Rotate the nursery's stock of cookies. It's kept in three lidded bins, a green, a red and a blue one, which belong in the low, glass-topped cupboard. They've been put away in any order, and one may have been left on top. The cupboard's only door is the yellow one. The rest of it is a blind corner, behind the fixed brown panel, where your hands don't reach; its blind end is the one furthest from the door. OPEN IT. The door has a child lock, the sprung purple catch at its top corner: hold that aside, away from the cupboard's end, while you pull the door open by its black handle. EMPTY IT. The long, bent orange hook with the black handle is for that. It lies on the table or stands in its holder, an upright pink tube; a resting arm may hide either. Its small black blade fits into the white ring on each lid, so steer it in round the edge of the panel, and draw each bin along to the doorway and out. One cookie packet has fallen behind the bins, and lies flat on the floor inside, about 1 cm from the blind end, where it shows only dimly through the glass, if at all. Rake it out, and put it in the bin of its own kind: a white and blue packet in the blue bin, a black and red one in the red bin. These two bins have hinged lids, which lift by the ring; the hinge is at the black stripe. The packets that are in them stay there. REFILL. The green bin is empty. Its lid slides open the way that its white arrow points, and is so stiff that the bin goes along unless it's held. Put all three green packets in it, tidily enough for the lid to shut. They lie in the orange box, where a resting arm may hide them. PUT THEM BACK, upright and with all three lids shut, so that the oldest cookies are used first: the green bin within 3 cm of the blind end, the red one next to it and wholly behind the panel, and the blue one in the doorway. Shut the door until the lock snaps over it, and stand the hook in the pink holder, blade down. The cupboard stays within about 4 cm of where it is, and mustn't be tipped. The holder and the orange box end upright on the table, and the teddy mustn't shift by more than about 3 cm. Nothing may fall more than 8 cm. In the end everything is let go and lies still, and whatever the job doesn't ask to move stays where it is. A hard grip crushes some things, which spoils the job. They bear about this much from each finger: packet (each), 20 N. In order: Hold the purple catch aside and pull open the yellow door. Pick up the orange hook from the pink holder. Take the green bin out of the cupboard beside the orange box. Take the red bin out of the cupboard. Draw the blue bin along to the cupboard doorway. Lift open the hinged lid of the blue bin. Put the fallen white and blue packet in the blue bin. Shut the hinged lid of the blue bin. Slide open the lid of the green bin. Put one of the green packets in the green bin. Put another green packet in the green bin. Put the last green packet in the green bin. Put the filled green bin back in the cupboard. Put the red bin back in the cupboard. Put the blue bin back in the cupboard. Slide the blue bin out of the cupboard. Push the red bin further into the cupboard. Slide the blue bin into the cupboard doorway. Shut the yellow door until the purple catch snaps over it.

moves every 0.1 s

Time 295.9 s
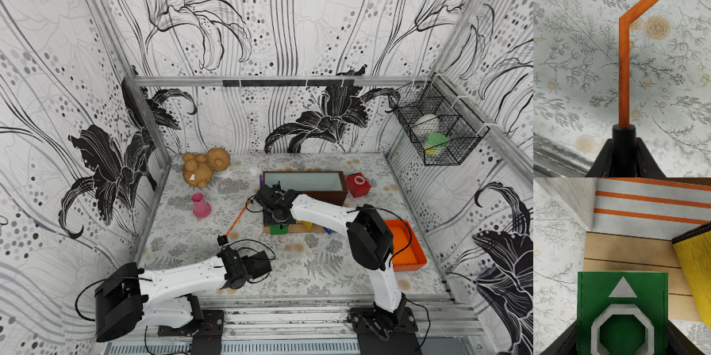C550 R509710372499592540600499507068 L468710323480589542592502539017

R499494521504511502490
R497495520505509502490
R496493519506507502490
R496492517507505502490
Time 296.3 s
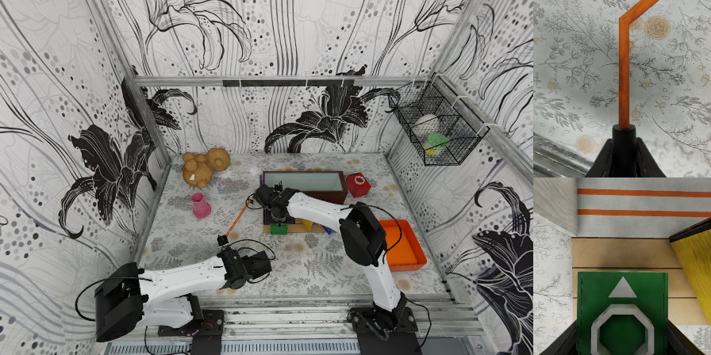C550 R510713374502593537600498499068 L468710323480589542592502539017

R495490515507503502490
R496493514507502502490
R496495514507501501490
R496497514507501501490
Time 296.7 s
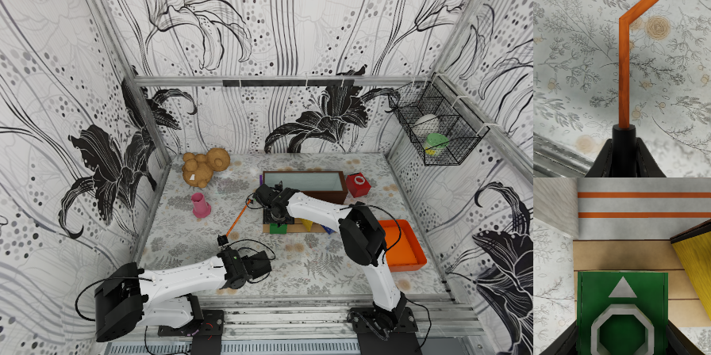C550 R509713375502592538600499498068 L468710323480589542592502539017

R497499512507501501490
R498501511506501500490
R498501510505501500490
R498500508504501500490
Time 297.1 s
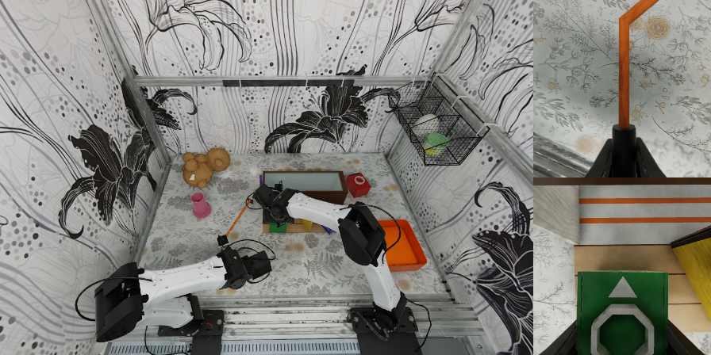C550 R509714376502592540600499497068 L468710323480589542592502539017

R498500508504500500490
R498500508504500500490
R498500508504500500490
R498500507504500500490
R498500506503500500490
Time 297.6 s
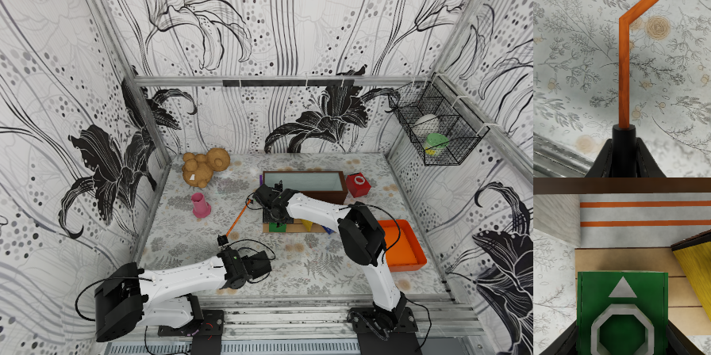C550 R509714376502591542600500497068 L468710323480589542592502539017

R499500505
R499500503
hold
hold
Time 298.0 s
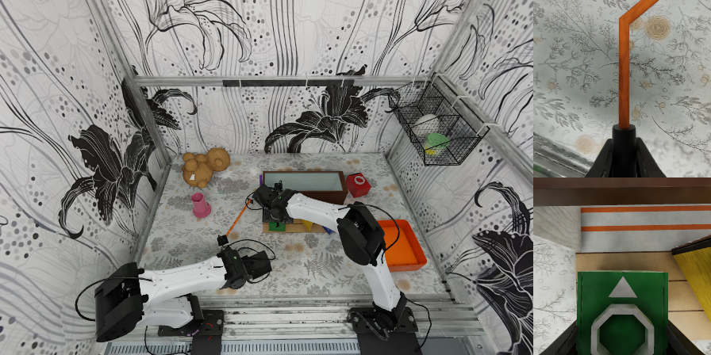C550 R509714378502590543600500496068 L468710323480589542592502539017

hold
R500499500500500500515
R500499500500500500515
R500499500500500500511
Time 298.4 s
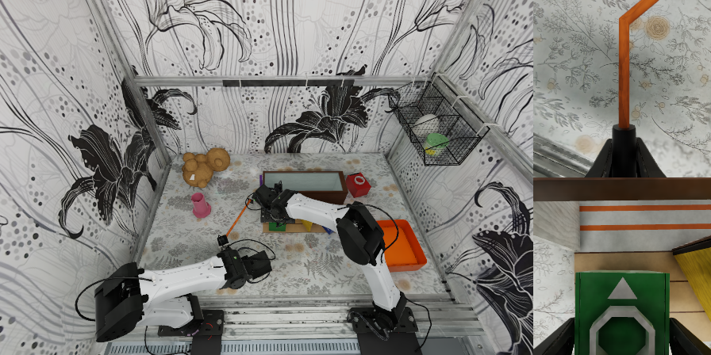C550 R509715378502590543600499496081 L468710323480589542592502539017

R500496500
R499496500
R499496500
R499489500
R500481499
R499466500
R500454499
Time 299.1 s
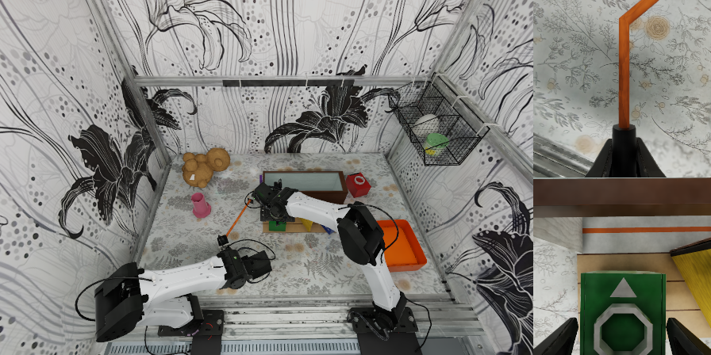C550 R508711378502590543600499496081 L468710323480589542592502539017

R501450499
R508457492503494502500 L495495492497499502490
R515463485505488502500 L491490485496499503490
R520469479508482504500 L494479476496505503490
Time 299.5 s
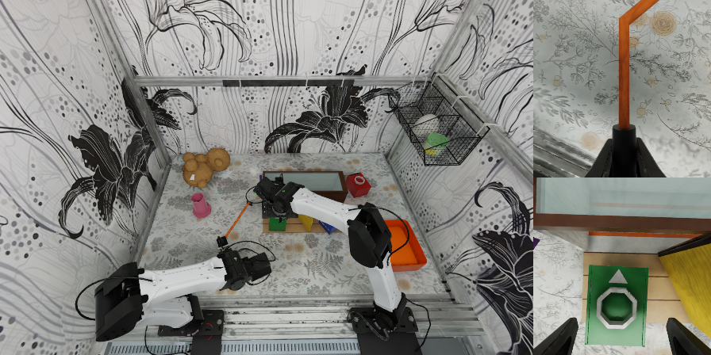C550 R512703375500590544600498503081 L467710320479589540592505538017

R516470482511479507500 L501468471498511502490
R505475492510483508500 L503470478499509501490
R500477494511481509500 L506472491501511501490
R500479491512479510500 L509474502501513501490
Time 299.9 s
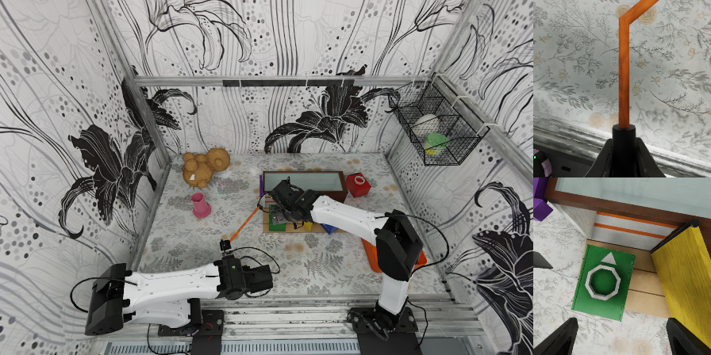C550 R517700370489587548598501520081 L470702315484589542596504527017

R507481482512476509500 L516475506502515499490
R506474482514475511500 L520477509503516498490
R502471485515474513500 L517486508502512498490
R501473484514473513500 L516493508502509497490
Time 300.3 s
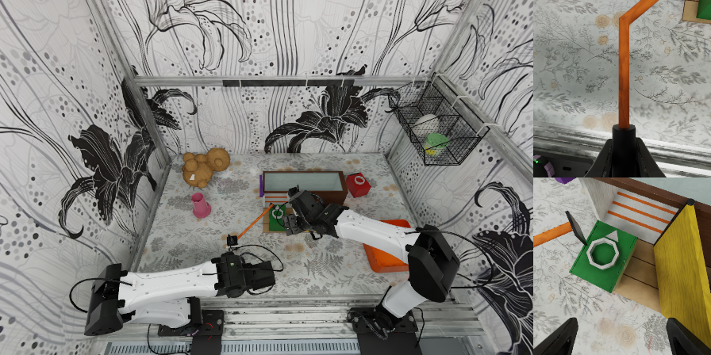C550 R524698362472582550591505542081 L474698316491589544599503514017

R501476483513473513500 L512501507502506497490
R500477482513472513500 L509507505502503498490
R501479481514472512500 L504513503
R502480480514471512500 L501516502
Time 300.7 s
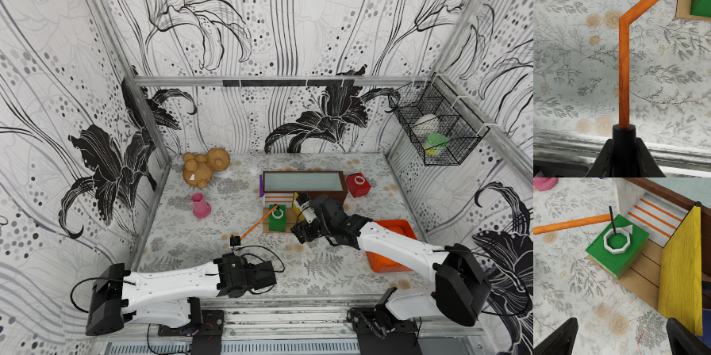C550 R529696357454575548578508562081 L476701317493589544599502512017

R504482479514471512500 L502510503
R506484478514471511500 L504503503
R508486478514471510500 L505498503
R507488478513472509500 L503498503
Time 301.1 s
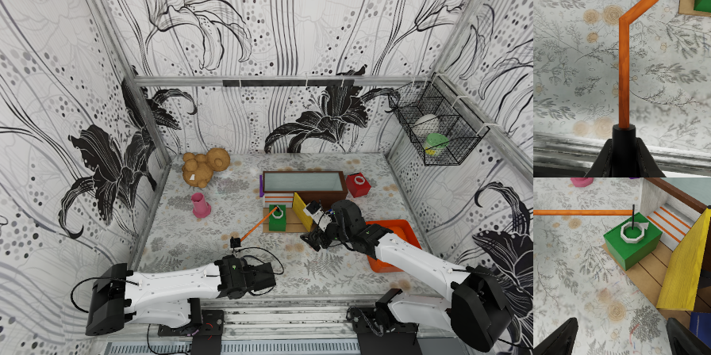C550 R535695351439568542562508578081 L476703317493589545599502512017

R504490481512475508500 L502498503
R502491482511478507500 L502498502
R500492483509481507500 L501498502
R500492485508485506500 L500498502
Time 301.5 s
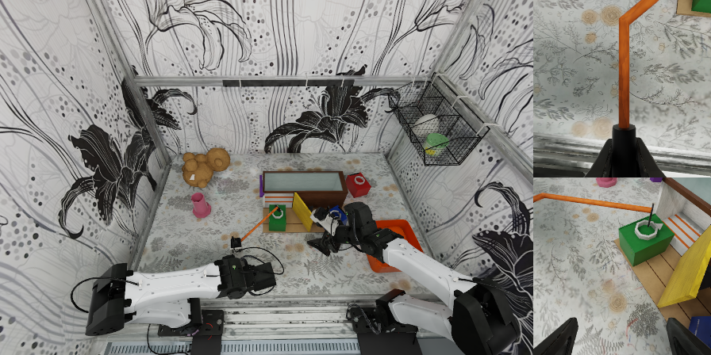C550 R539696348431563535548505587081 L476703317494589545599501511017

R500492487507487506500 L500498502
R500492488506488505500 L500498502
R501493489506489505500 L500498502
R501495488505489504500 L500498501
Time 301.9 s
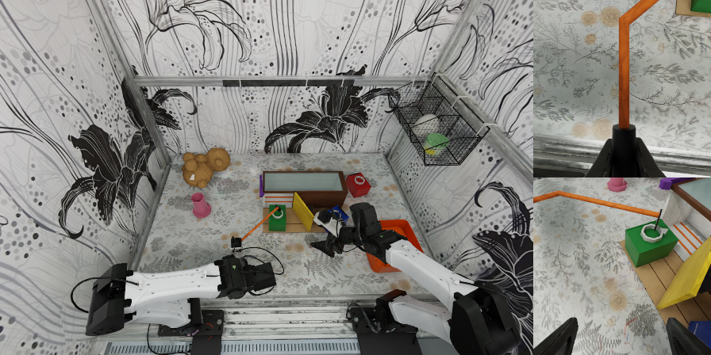C550 R540695347426560532541502591081 L476703317494589545599501511017

R501496487504490504500
R499495488503492504500
R497495490502494504500
R496495491501495503500
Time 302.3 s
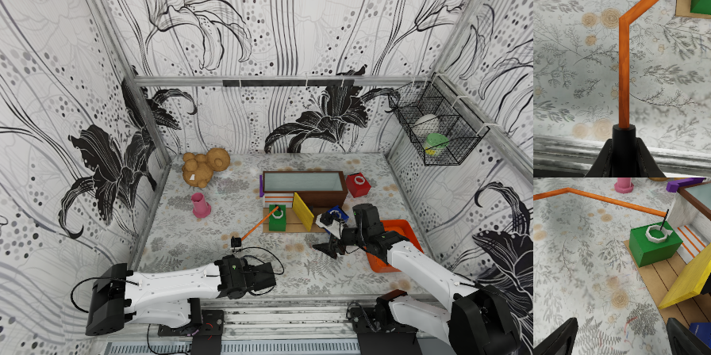C550 R541695345425558530537500593081 L476703317494589546599502511017

R497495492501496503500
R497495493501497503500
R497494493501497503500
R497495495501498503500
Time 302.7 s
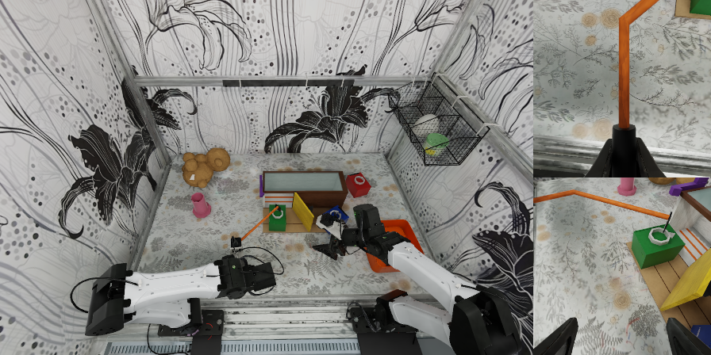C550 R541694344423557529535500594081 L476703317494589546599501511017

R498497497
R499500498
hold
hold
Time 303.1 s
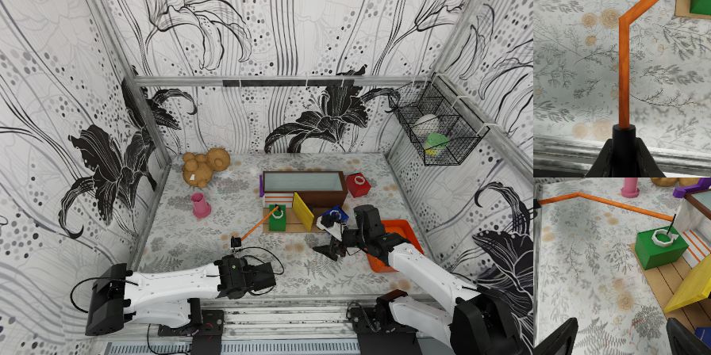C550 R540694343422556528534501594081 L476703317494589546599501511017

R500498501
R500498501
R500499501
hold
hold
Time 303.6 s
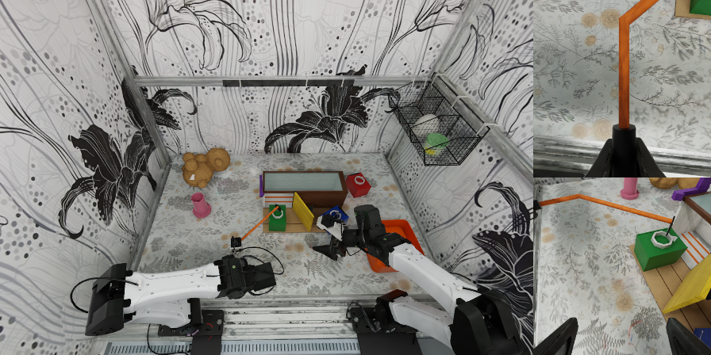C550 R540694343422556528534500594081 L476703317494589546599501511017

hold
L499501499
L497501498500501500490
L496502498
L495503497
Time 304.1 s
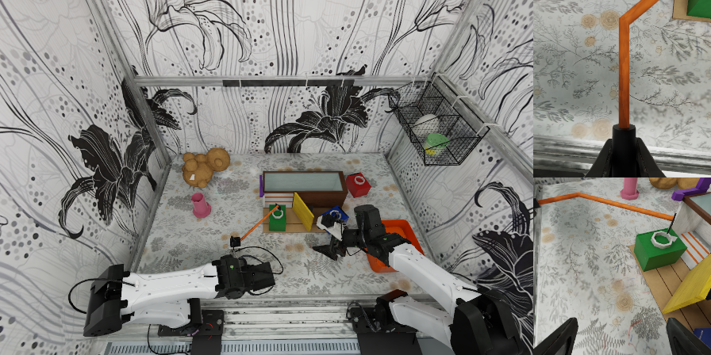C550 R540694343422556528534500594081 L476702317496589546599499511017

L495507497499501503490
L495510498498501506490
L495513498498501508490
L496514498498501510490
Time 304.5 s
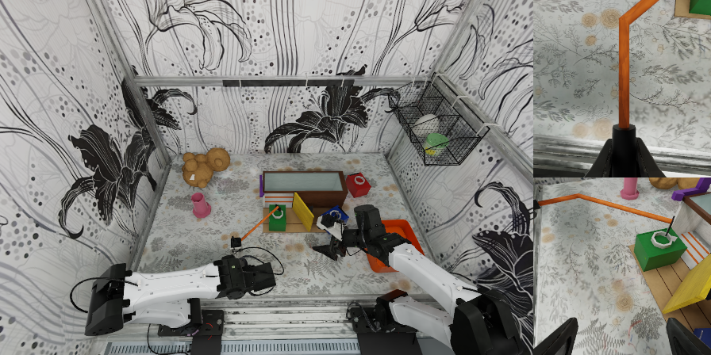C550 R540694343422556528534500594082 L476703317493589545599502510017

L496511498498501507490
L497508499499501505490
L500506500500501501490
L503507501500500499490
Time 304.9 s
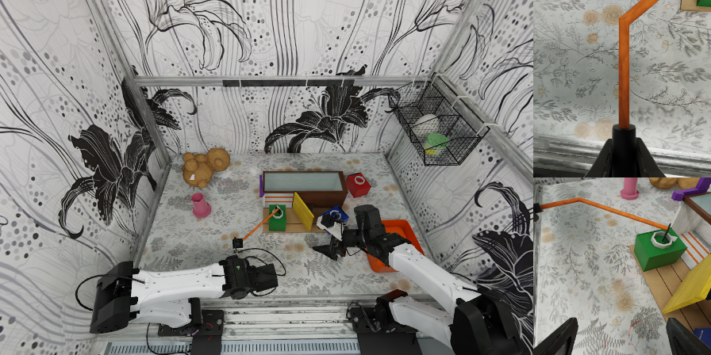C550 R540694343422556528534500594082 L476705317491589545599505510017

L507510503500500498490
L510512505501500496490
L510514508501501497490
L509515511
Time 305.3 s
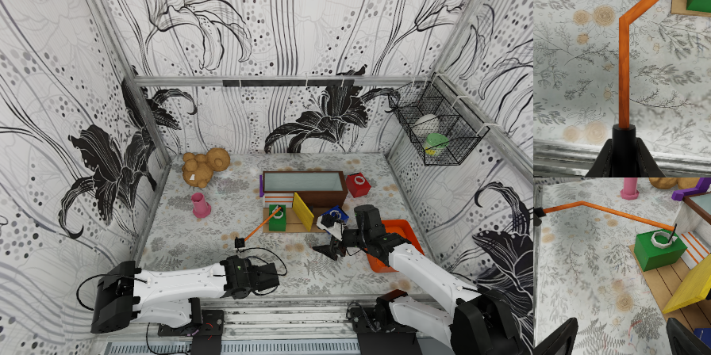C550 R540694343422556528534500594082 L479706318494589546599501511017

L509512517500500500490
L509510521
L510507523500500501490
L513504524
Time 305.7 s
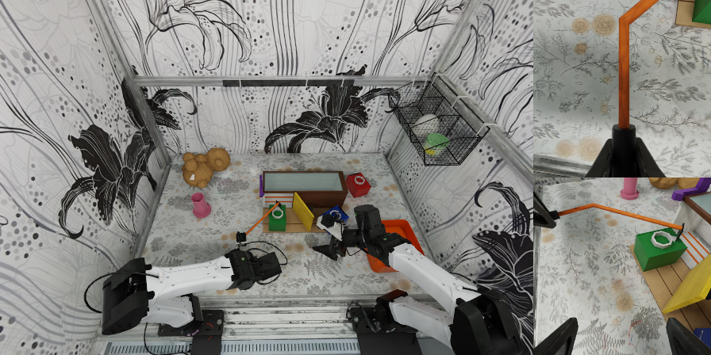C550 R540694343422556528534500594082 L480708325491588546599502515017

L516502525500501499490
L515502525
L515503525499501499490
L515504524499501499490
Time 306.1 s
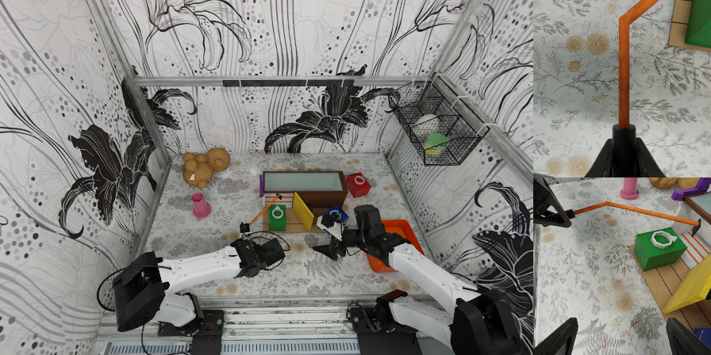C550 R540694343422556528534500594082 L482708333489588546598503518017

L516504524499501499490
L517504523499501498490
L517504523498501498490
L517504523498501498490
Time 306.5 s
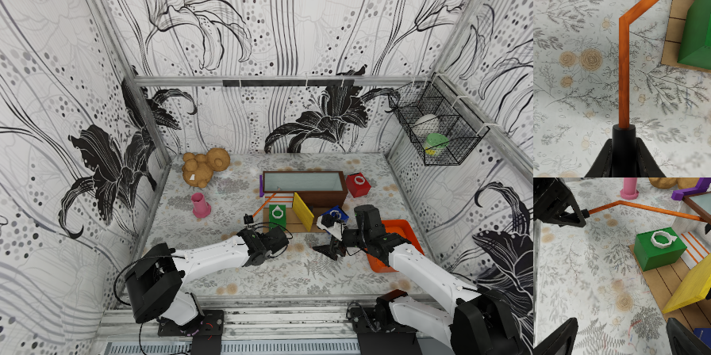C550 R540694343422556528534500594082 L485707341488588546598503520017

L514505520
L512505518498501498490
L509504516498501498490
L509503515
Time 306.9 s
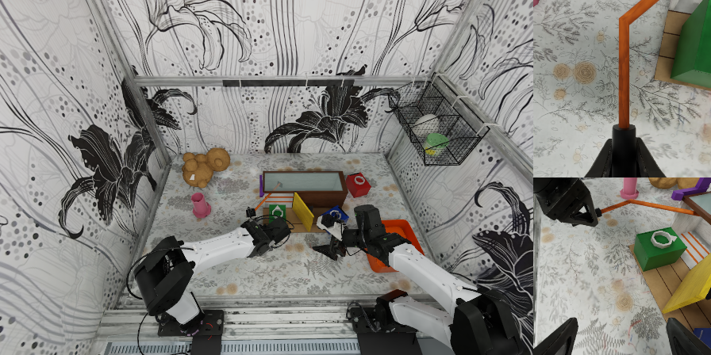C550 R540694343422556528534500594082 L487707346487588546597503522017

L508504511498502498490
L507505508498502498490
L507506504498502498490
L507506503498502498490
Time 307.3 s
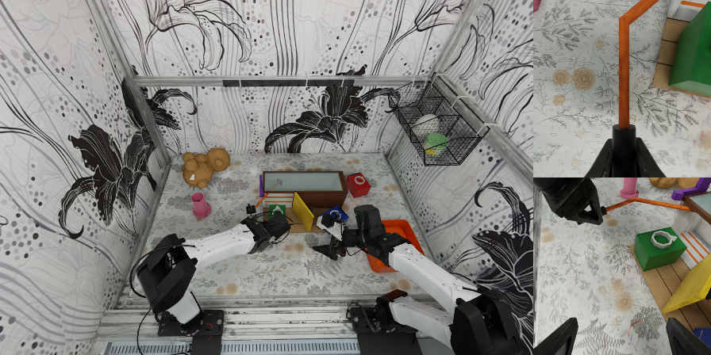C550 R540694343422556528534500594082 L487706349486588546597503523017

L507506502498502498490
L507505502498502498490
L506506501498502498490
L505507500498503498490
L501508497498503498490
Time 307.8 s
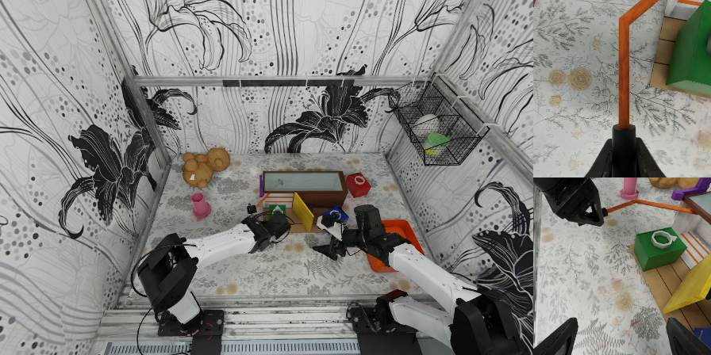C550 R540694343422556528534500594082 L488707349488588546598502522017

L498507495498503499490
L495508493498503500490
L493507491
L492505491
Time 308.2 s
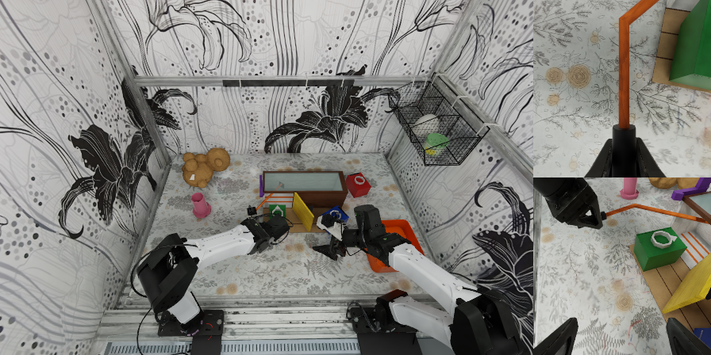C550 R540694343422556528534500594082 L487709348488589545598503520017

L492503491500502499490
L494502492
L496502494
L498502496
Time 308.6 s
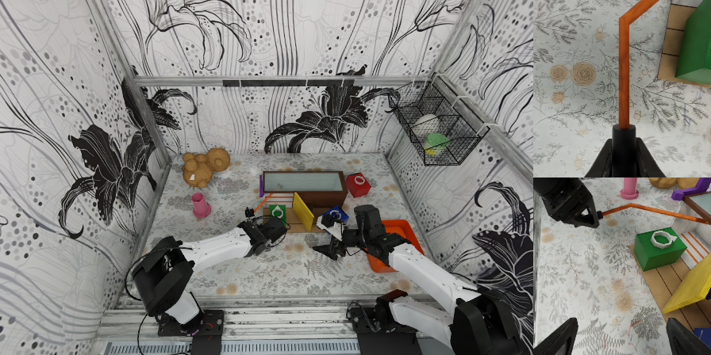C550 R540694343422556528534500594082 L485709346489589545598503519017

L499502496
L499502496
L498502496
L498501497
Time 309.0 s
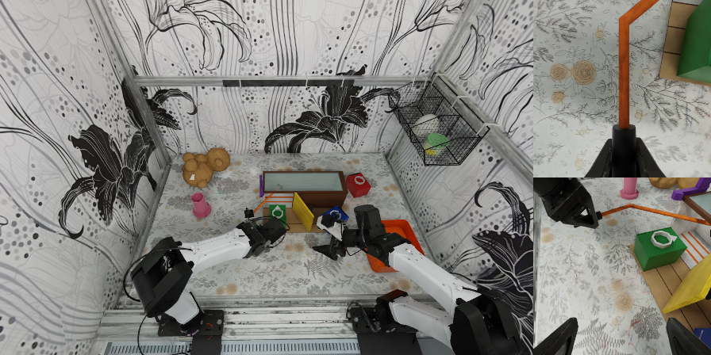C550 R540694343422556528534500594082 L485710346489589545598503519017

hold
hold
hold
hold
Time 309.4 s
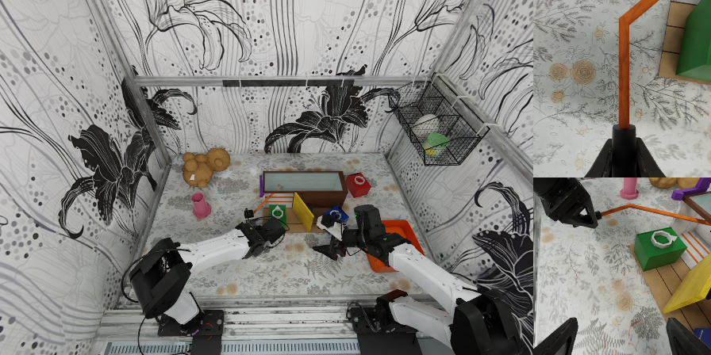C550 R540694343422556528534500594082 L485710346490589545598502518017

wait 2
L499499498500501500490
L498497496501501499490
L494496490502502498490
L491495485502503497490
L488498478502504498490
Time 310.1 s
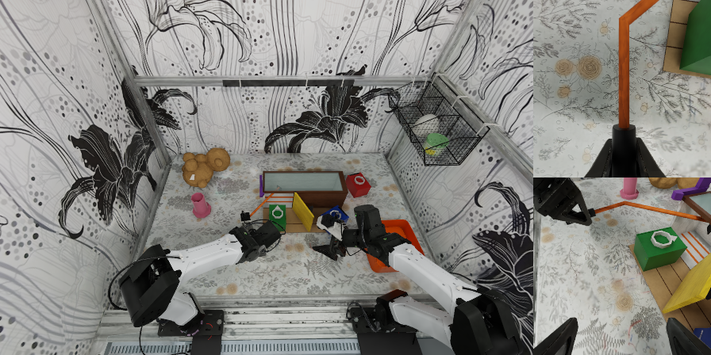C550 R540694343422556528534500594082 L482709342493588547599499516017

L486500475502505498490
L484504474501506498490
L484505475501505498490
L485505478502505497490
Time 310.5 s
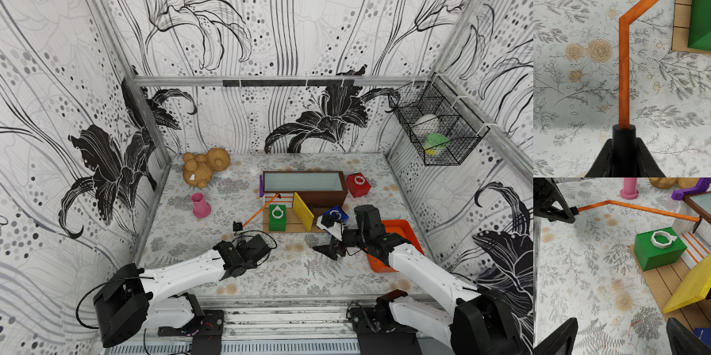C550 R540694343422556528534500594082 L477709333499587549599496510017

L487507479502506497490
L487509481502505497490
L489509484502505497490
L494506490501503498490
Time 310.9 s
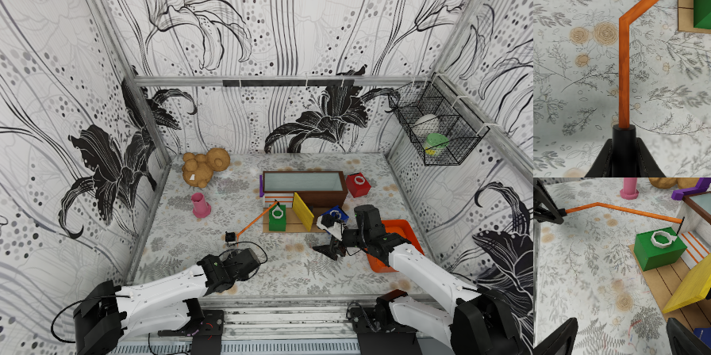C550 R540694343422556528534500594082 L472712327505586551600492504017

L495506492501503498490
L495506493501503498490
L494507491501503498490
L496505494
